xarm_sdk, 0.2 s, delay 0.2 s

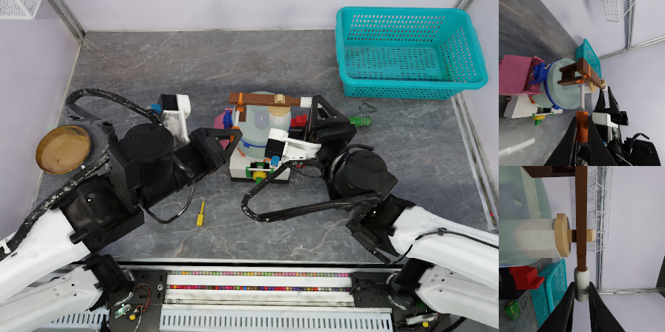R 317 -110 232, 98 20 2, -1 -3 100, 17. L 250 45 234, 66 -66 -37, -2 -51 86, 14. Camera 5 -2 693, 38 3 -92, 1 -100 -3
right.set_servo_cartesian([317.0, -109.5, 232.1, 88.8, -1.6, 101.8])
right.set_gripper_position(157)
left.set_servo_cartesian([249.9, 45.1, 233.8, 113.4, -20.3, 36.4])
left.set_gripper_position(128)

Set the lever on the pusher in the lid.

right.set_servo_cartesian([316.9, -109.6, 225.2, 89.8, -0.1, 101.8])
right.set_gripper_position(0)
left.set_servo_cartesian([249.5, 44.4, 231.8, 113.8, -20.2, 36.0])
left.set_gripper_position(0)
